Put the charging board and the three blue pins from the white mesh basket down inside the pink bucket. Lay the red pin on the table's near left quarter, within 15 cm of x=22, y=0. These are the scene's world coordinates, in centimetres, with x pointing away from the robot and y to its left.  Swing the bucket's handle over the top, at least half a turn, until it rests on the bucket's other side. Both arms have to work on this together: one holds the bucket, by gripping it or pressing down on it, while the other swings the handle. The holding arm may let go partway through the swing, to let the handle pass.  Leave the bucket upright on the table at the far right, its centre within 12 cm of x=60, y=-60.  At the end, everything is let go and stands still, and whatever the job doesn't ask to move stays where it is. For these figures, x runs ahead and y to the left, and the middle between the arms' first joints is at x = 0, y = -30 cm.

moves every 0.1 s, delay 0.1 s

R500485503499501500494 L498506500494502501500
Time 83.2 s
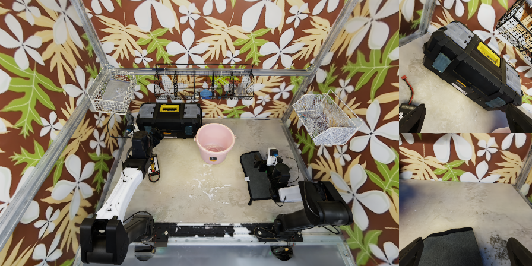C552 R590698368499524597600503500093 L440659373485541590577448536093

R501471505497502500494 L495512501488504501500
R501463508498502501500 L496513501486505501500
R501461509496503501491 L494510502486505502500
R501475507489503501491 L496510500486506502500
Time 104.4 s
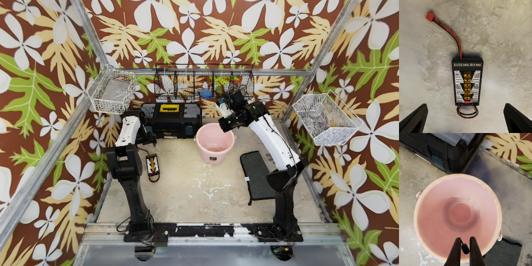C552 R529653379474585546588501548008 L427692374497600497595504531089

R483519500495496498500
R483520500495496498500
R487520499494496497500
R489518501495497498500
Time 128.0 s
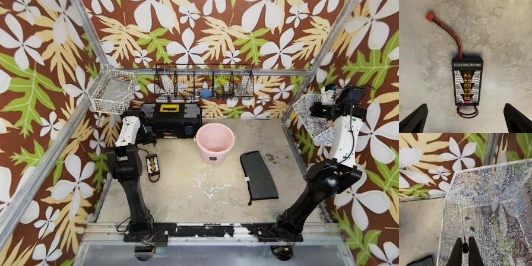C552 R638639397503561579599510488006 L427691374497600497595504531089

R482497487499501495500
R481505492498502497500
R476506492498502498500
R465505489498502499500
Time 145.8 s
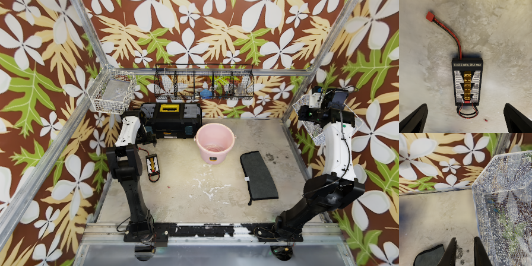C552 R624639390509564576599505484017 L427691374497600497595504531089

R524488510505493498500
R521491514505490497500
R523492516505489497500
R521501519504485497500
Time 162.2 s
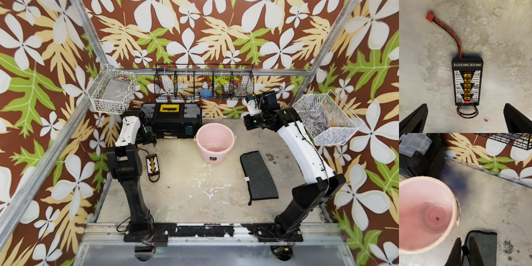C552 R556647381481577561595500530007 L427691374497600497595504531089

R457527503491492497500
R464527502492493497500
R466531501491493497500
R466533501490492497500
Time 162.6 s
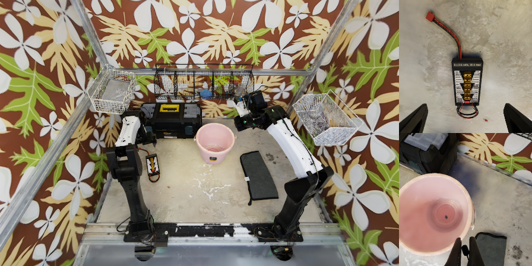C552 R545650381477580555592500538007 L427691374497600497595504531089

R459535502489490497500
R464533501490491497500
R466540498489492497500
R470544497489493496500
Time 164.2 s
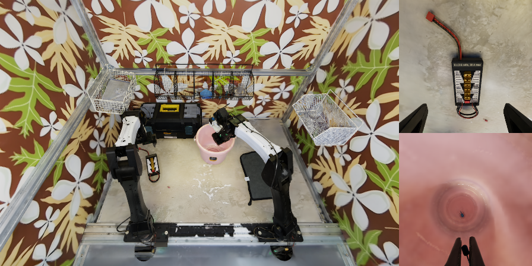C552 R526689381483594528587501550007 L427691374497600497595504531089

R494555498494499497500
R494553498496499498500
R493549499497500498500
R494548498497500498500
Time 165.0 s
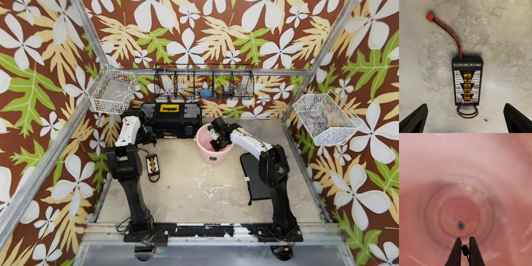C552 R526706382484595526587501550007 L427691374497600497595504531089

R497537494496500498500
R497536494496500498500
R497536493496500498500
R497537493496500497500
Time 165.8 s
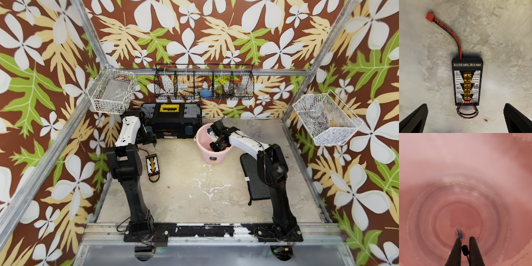C552 R525712383483595527587501550007 L427691374497600497595504531089

R499527491495499497500
R499527491495499497500
R499527491495499497500
R499524491495499497500
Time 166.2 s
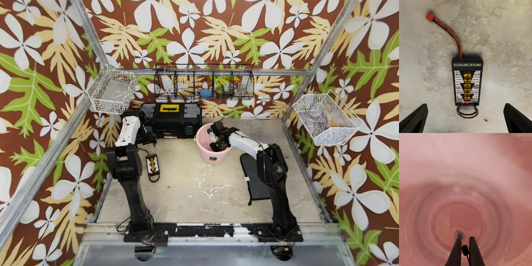C552 R525714383484595526587501550007 L427691374497600497595504531089

R499516493497500498500
R499505497
R499498500
R500496502
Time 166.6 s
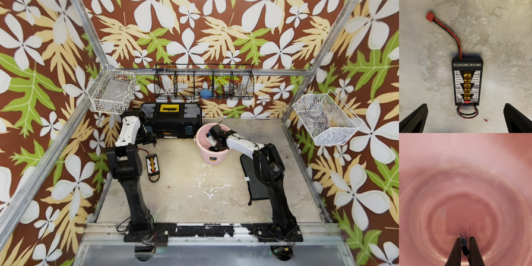C552 R525720380486597522586501551007 L427691374497600497595504531089

R500496502
R500496501
R500497501
R500497501
R500497501
R500497501
R500497501
R500497501
R500497501
R500497501
R500497501
R500497501
R500497501
R500497501
R500497501500500500514
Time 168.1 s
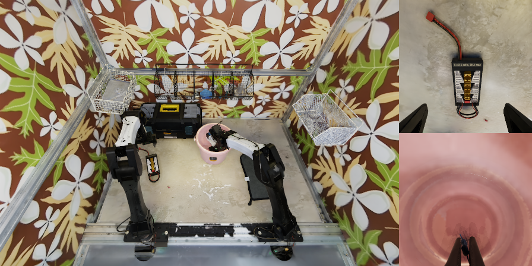C552 R525720380486596522587501550007 L427691374497600497595504531089

R500497500500500500510
R500497500500500500506
R500497500
R500497501
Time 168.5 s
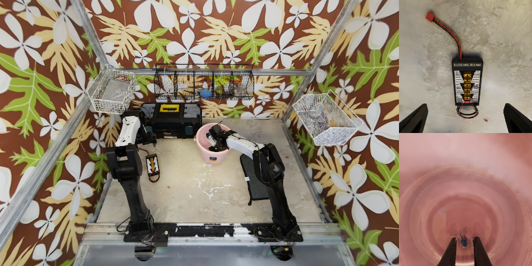C552 R525720380486596522587501550017 L427691374497600497595504531089

R500497501
hold
R500483499
R500466499
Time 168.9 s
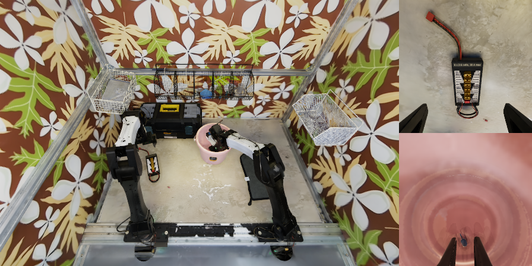C552 R525719380486596522587501550017 L427691374497600497595504531089

R500444500501500501500
R501430499502500501500
R503426494504500502500
R506429491505499503500
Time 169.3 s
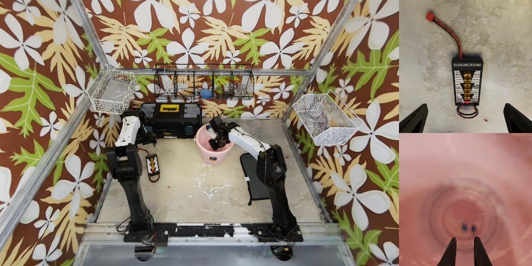C552 R523701383483595527587501550017 L427691374497600497595504531089

R507435487504499503500
R506436490505499503500
R508436493507499504500
R512437493507500504500
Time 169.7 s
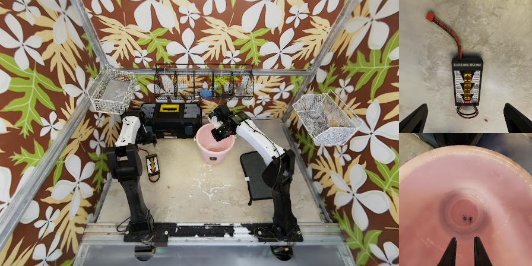C552 R524676382477591535587502550017 L427691374497600497595504531089

R528444495508504503500
R541449498508509502500
R551465502507511501500
R551477505506512500500
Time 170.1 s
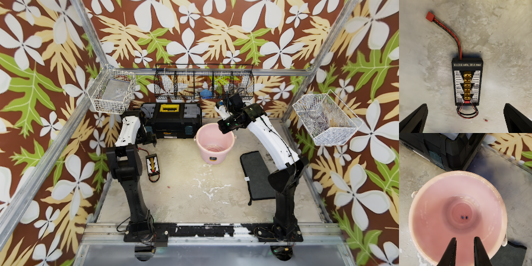C552 R531656381474585546588502547017 L427691374497600497595504531089

R546488507505511499500
R530497509503508499500
R528496512504508500500
R531493513506509500500
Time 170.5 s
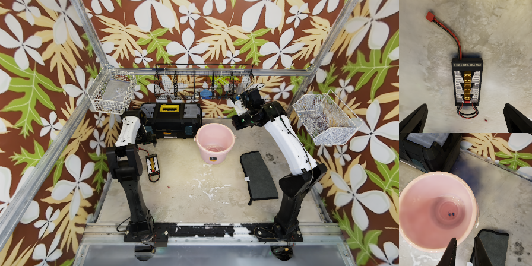C552 R545649380478582552593501537017 L427691374497600497595503531089

R539488512507510501500
R532488511507508501500
R532485512508508501500
R532487512507508500500
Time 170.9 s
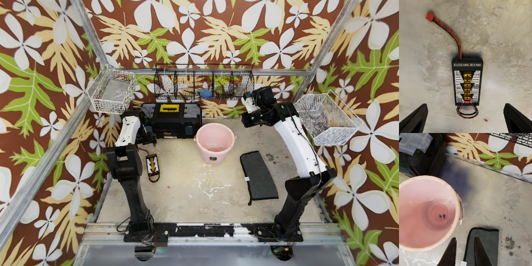C552 R555644381482580558596501528017 L427691374497600497595503531089

R538488513507510500500
R530492513506508500500
R531490512507508500500
R533488512507508500500
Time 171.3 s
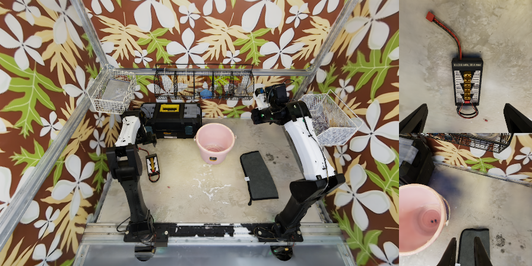C552 R566639383487576563598501519017 L427691374497600497595503531089

R540486513508509501500
R532489513506507500500
R530488512507507500500
R531487513508507500500
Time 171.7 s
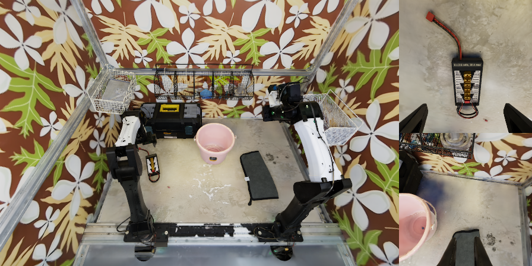C552 R577636384493573568600501509017 L427691374497600497595503531089

R539483513510509501500
R533484512510508501500
R532485512510508501500
R532488514510508501500
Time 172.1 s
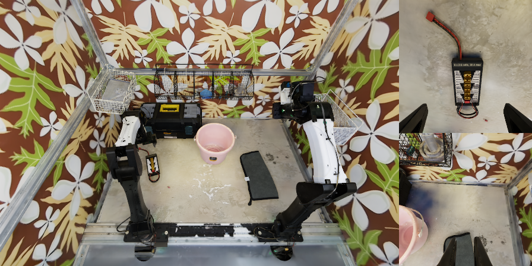C552 R588631385500568573600501499017 L427691374497600497595503531089

R541491516510511501500
R532494515508509501500
R532494514506505501500
R535494514505502501500
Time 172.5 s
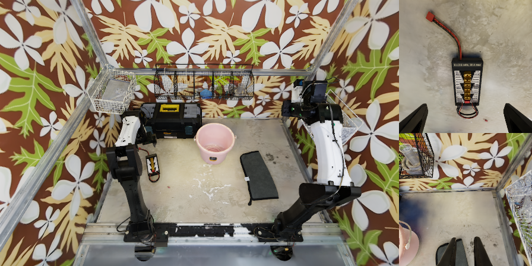C552 R599628387507564577599502489017 L427691374497600497595503531089

R544494515504501501500
R533498516503499500500
R529510518500497500500
R531520518498495500500
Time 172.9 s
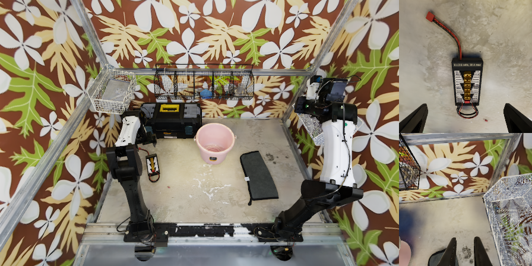C552 R612623387511559580599504484017 L427691374497600497595503531089

R539521519499496499500
R533517518500497499500
R530517520501496499500
R531520523501495499500
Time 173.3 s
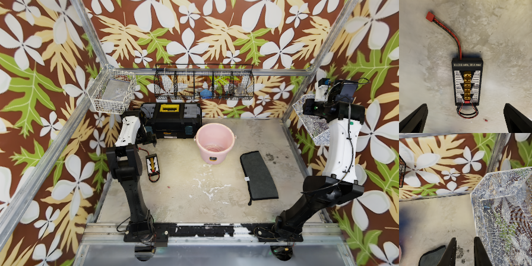C552 R622628388510562578598505483017 L427691374497600497595503531089

R539524525501495499500
R534522523501496499500
R527524529502492499500
R521524534504487500500
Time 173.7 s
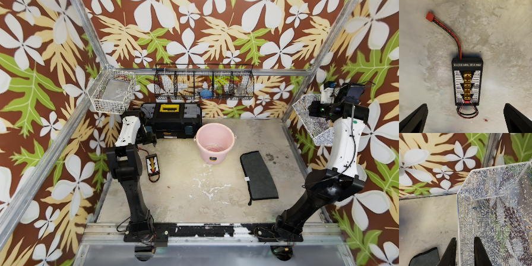C552 R632633391509563577599506484017 L427691374497600497595503531089

R521524536505486500500
R520530540504485501500
R514531542504483502500
R508528542505483502500
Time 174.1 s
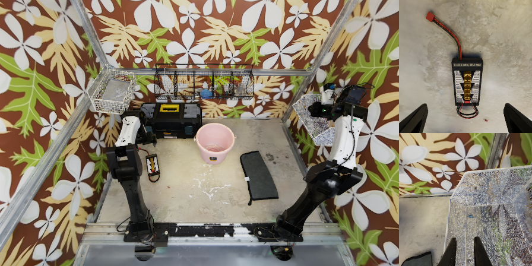C552 R638640398500562578599508494017 L427691374497600497595503531089

R506528536503484502500
R505527528502487501500
R505524522501489501500
R504526517499491502500
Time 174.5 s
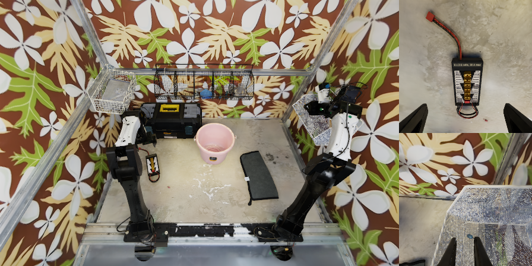C552 R639645408489560579599509506017 L427691374497600497595503531089

R504522513499493501500
R504525510496495501500
R504527507494496501500
R504528507494497501500
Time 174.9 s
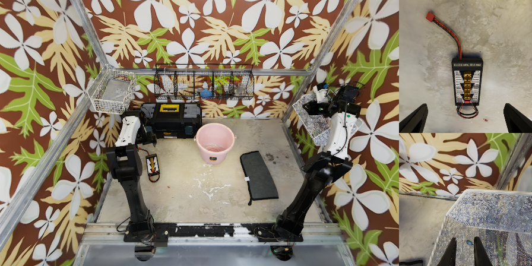C552 R640647410486560579599509511017 L427691374497600497595503531089

R503533506492497501500
R503535505491498501500
R504533507491498501500
R504532505492499501500
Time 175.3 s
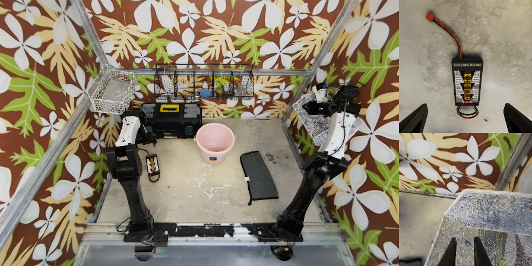C552 R640648411485562577599508512017 L427691374497600497595503531089

R503528505493499501500
R503527504494499501500
R503524506495498501500
R504523507496498501500
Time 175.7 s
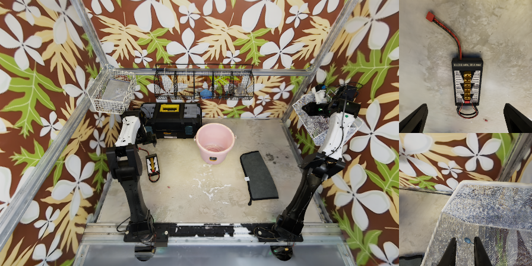C552 R640650410486564575599509511017 L427691374497600497595503531089

R504523508496498501500
R503521507496499501500
R502512505
R501503502
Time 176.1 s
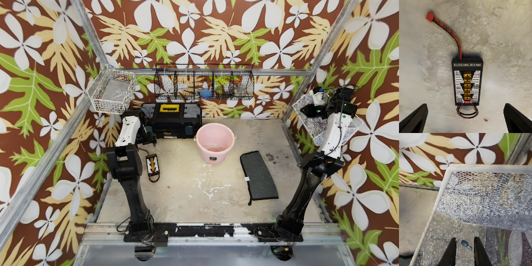C552 R641656411484567573599510512017 L427691374497600497595503531089

R501497500
R501497500
R500497500
R500497500
R500497500
R501497500
R501497500
R500497500
R500497500
R500497500
R500497500
R500497500
R500497500
R500497500
R500497500
R500497500
R498500501
R496501503
R497504503
R497506502
R497508502
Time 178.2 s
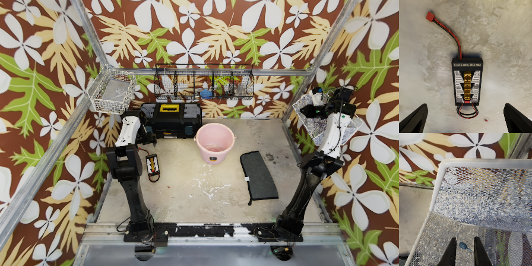C552 R641657412485567573599510512017 L427691374497600497595503531089

R498511501
R497509500
R498500500504500498500
R501502502503500498500
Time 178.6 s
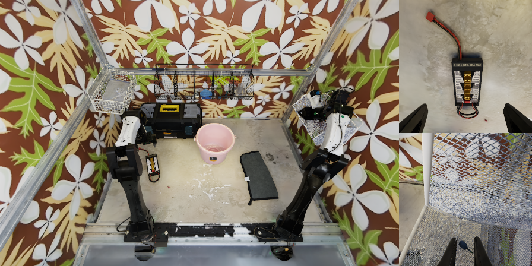C552 R640661411483568571599512512017 L427691374497600497595503531089

R501505504
R501504502
R500504500
R499504499
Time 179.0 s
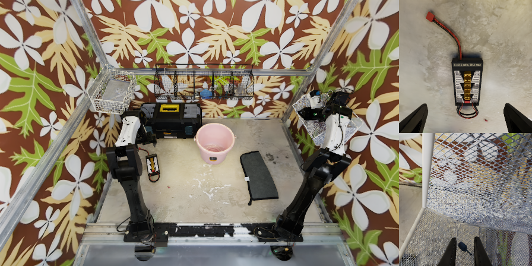C552 R641661412484566574599509513017 L427691374497600497595503531089

R499504498
R499504498
R498504498
R498503498
R498503498
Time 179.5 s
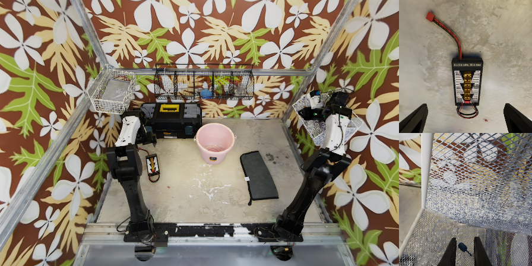C552 R641661413485566574599509513017 L427691374497600497595503531089

R498503498
R498503498
R499503498
R499503498
R498503498
R499503498
R499503498
R499503498
R499503498
R499503498
R499503498
R499503499
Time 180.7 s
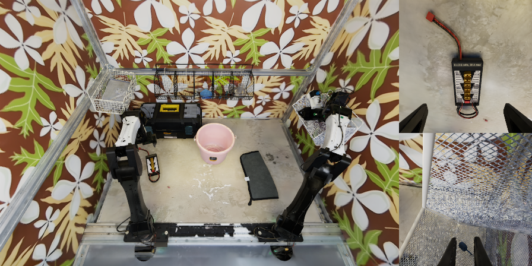C552 R641661412485566574599509512017 L427691374497600497595503531089

R499503499
R500503499
R500503500
R500503500
R500502500
R500502502501500501500
R500501505502500501500
R500502504
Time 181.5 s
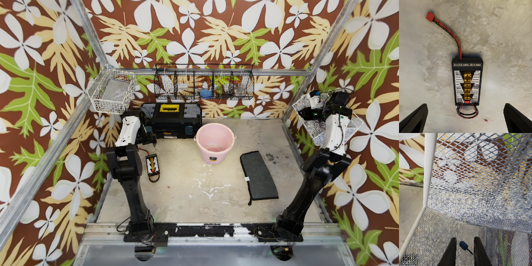C552 R641661412485566574599509512017 L427691374497600497595503531089

R500503504
R500503504502500501495
R500503504502500501495
R500503504501500501493
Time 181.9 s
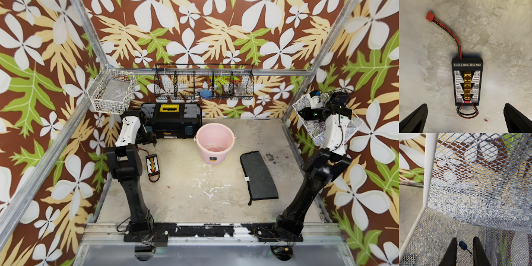C552 R641661412485566574599509512014 L427691374497600497595503531089

R500503504501500502495
R500503504501500502495
R500503504501500501495
R500502504
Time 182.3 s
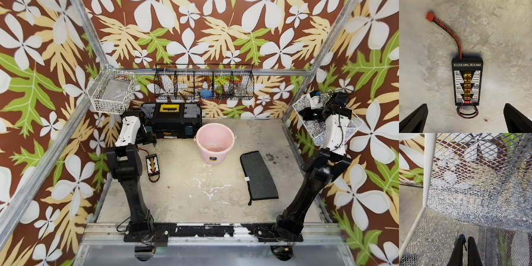C552 R641661412485566574599509512003 L427691374497600497595503531089

R500502504
R500502504
R500502504
R500495504503500501506
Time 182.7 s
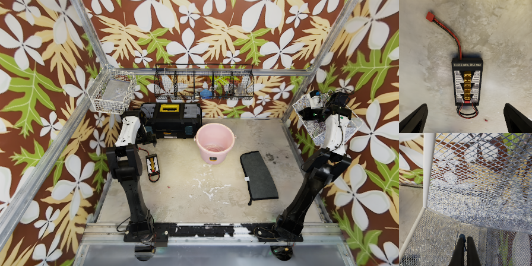C552 R641661412484565574599510512002 L427691374497600497595503531089

R500487504504500501500
R499480504506500501500
R499473504508499501500
R499473505508499500500
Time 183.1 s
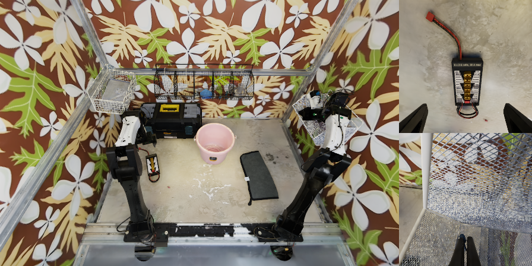C552 R640661412484565574599512511002 L427691374497600497595503531089

R500474505508499499500
R501478505508499498500
R501482505507499498500
R502483505507499498500
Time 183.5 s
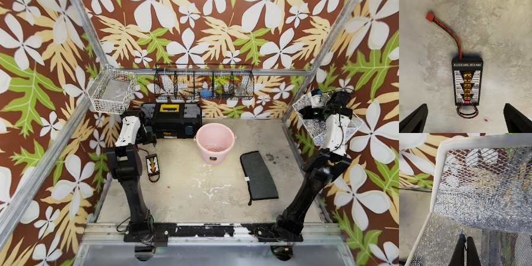C552 R640659413483564575599513511002 L427691374497600497595503531089

R502482505507499498500
R502482505506499498500
R502484503506499498500
R502488503504499498500
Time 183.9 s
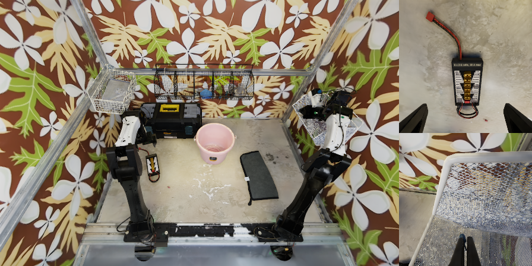C552 R639657414483561577598512512002 L427691374497600497595503531089

R502497501
hold
R501502499
R500508499
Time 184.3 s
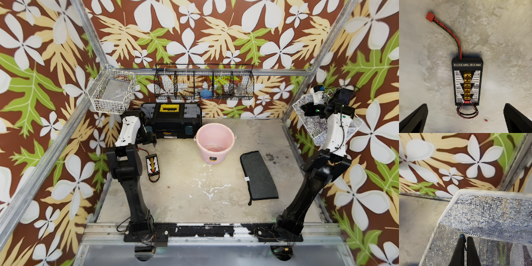C552 R640652415483558580599510514002 L427691374497600497595503531089

R500510499
R500508499
R500505499
R500502499
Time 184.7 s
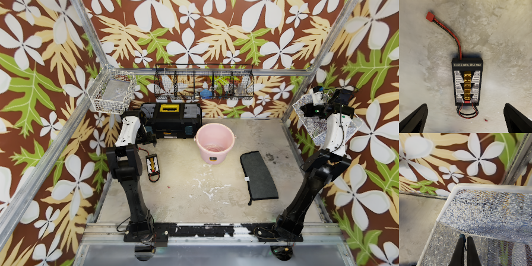C552 R639654414482559579598511514002 L427691374497600497595503531089

hold
hold
hold
R506500491498504498500
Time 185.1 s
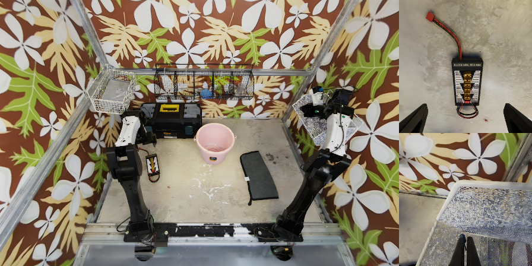C552 R639655414482560578598511514002 L427691374497600497595503531089

R511500481495508496500
R514498474494511494500
R517483471497512492500
R517475471498512491500
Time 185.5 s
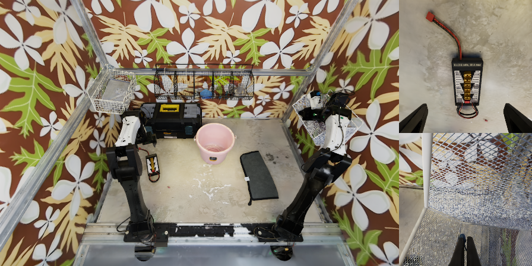C552 R640661411485566574599512509002 L427691374497600497595503531089

R516478479500510493500
R512488484500508495500
R509495486500506497500
R509494488501506497500
